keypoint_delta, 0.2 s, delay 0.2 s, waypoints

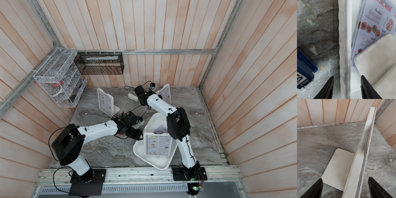R 57 720 599, 48 59 65, 88 -28 -39, 74. L -63 819 334, 49 87 2, 78 -43 -45, 44. Camera 883, -1 77 63, 100 1 0

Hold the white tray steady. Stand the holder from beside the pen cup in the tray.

R500499501567480469436522527 L500500500468517518532482482
